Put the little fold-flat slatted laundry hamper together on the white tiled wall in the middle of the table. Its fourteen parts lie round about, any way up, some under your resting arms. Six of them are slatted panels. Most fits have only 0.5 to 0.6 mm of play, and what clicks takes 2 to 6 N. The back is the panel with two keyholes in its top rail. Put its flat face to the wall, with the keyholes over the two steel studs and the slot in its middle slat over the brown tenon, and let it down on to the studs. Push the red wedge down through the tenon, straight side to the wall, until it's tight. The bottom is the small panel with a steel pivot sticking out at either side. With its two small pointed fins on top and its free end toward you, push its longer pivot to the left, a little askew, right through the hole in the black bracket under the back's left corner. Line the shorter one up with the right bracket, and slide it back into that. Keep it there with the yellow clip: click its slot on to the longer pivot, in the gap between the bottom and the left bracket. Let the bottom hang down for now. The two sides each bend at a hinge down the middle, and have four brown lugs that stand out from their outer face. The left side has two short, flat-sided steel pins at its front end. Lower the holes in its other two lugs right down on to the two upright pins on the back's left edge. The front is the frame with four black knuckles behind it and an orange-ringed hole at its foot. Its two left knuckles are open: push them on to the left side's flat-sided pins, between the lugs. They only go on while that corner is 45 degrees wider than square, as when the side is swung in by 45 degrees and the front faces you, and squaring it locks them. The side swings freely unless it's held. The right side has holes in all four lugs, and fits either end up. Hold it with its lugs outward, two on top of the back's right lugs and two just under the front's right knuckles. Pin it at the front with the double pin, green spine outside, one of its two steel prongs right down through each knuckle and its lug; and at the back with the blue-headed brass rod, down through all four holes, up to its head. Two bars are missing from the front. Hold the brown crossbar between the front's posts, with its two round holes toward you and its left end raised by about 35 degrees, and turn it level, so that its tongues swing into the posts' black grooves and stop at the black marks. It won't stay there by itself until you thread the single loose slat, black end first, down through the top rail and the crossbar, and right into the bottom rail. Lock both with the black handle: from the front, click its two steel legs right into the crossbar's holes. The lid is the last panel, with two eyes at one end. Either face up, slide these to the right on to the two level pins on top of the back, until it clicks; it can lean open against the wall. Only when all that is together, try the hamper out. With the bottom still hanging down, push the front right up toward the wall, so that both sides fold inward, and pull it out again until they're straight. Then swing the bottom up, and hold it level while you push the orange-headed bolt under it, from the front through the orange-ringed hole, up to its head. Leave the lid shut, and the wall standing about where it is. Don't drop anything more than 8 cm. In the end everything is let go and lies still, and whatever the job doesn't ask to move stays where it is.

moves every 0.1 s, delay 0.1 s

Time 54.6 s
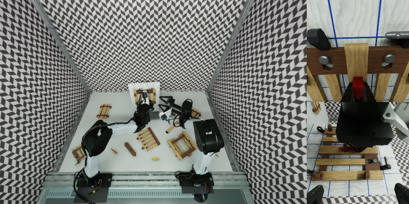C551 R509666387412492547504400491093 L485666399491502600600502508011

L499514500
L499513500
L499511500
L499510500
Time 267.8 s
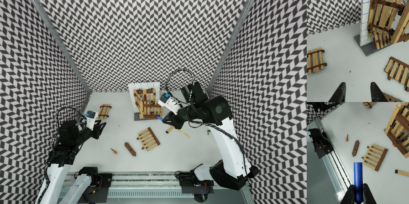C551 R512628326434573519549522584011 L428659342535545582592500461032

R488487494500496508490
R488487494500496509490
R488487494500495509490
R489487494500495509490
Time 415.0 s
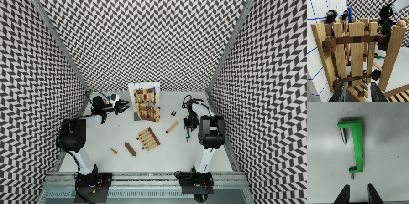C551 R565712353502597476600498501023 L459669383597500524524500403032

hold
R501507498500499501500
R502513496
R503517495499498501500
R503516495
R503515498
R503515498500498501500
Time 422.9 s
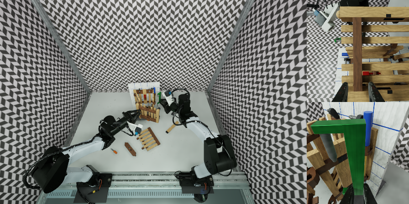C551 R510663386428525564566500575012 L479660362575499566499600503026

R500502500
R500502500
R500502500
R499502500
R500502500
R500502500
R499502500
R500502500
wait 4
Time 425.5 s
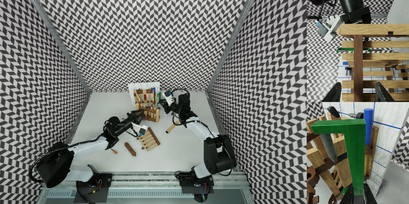C551 R510664386427525564566501575012 L487659361576496564501600505044

L505501505
L503501503
L501501501
L500502502
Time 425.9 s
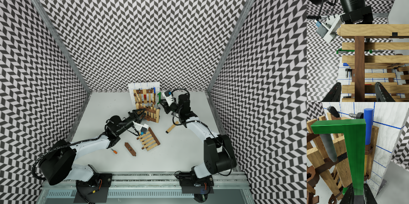C551 R510664386427525564566501575012 L488659362576496565501600505044

L500502502
L501502501
L500502501
hold
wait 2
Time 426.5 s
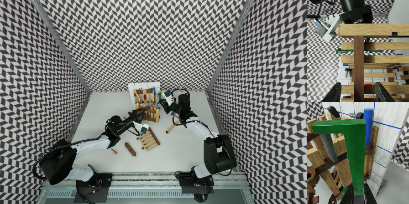C551 R510664386427525564566501575012 L488659362576496565501600505044

L504501504
L507501506
L509500508
L508499506
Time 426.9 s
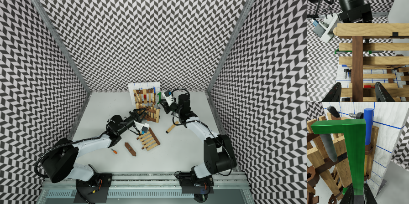C551 R510664386427525564566501575012 L490660364576497565501600504044

L507498505
L506498505
L507499505
L506499505
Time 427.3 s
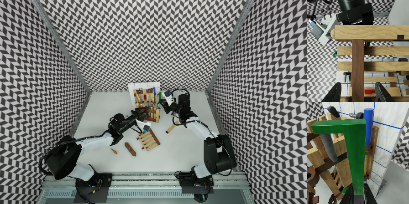C551 R510664386427525564566501575012 L492660366576496565501600505044

L504499502
L502499501
hold
hold
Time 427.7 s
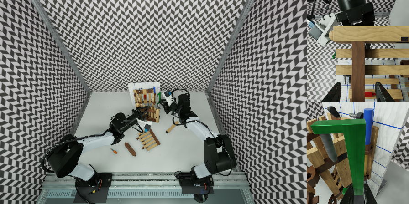C551 R510664386427525564566501575012 L493659367576496565501600505044

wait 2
L500500500500501501460
L500501500500501501460
L500501500499500501478
L500500500500500500487
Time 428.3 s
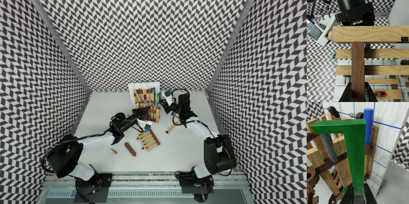C551 R510664386427525564566501575012 L493659367576496565501600505014

L500500500500500500487
L500500499500501500487
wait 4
L498499504498497500490
L496498507496494500490
L496498507496494500490
L493499507497490500490
L489498507498486499490
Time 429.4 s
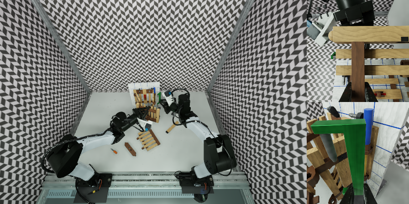C551 R510664386427525564566501575012 L493660368574498567500600503014

L488498507498486499490
L486498507498485499490
L484498507498485499490
L483498507498485499490
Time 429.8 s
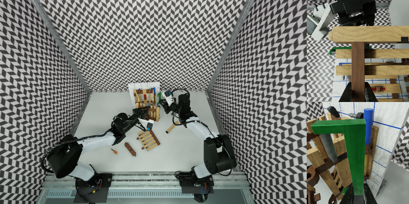C551 R510664386427525564566501575012 L492660369567499574499600502014

L485498505499488499490
L488498503499491499490
L490498501499494499490
L492499500499496499490
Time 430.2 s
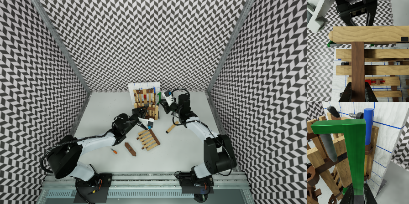C551 R510664386427525564566501575012 L490659371561499579499600502014

L493499499499497499490
L494499499
L494499499
L496499498
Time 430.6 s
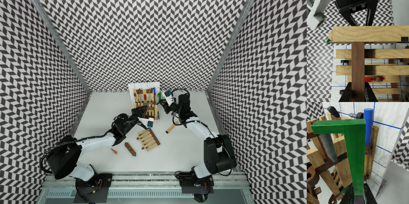C551 R510664386427525564566501575012 L489659371559500581499600501014

L498499498
hold
hold
hold
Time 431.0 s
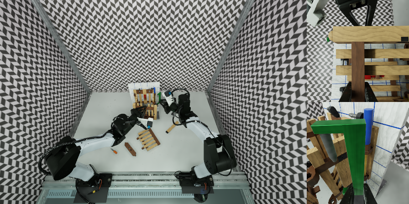C551 R510664386427525564566501575012 L488659371558500581500600501014

hold
L498499500501498499490
L495499502501495499490
L492499503500493499490
L493499503500493499490
L495499502500495500490
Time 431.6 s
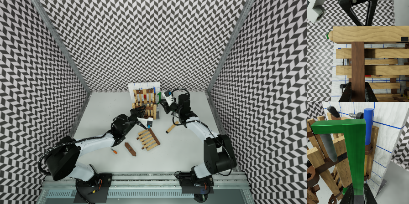C551 R510664386427525564566501575012 L486659371555499584500600501014

L497499501501497500490
L498499501
hold
hold
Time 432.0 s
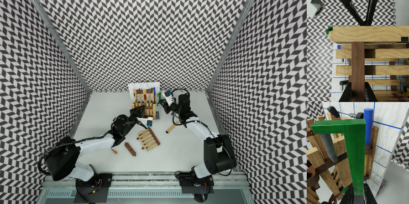C551 R510664386427525564566501575012 L486659371553499585500600501014

hold
hold
hold
hold
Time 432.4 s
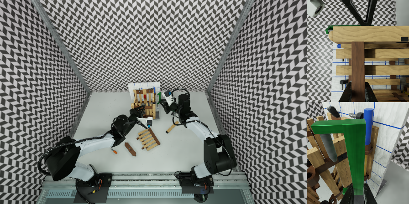C551 R510664386427525564566501575012 L485659372552499585500600501014

L502500503501495501490
L502500506501490500490
L502500506501491500490
L502499507500493500490
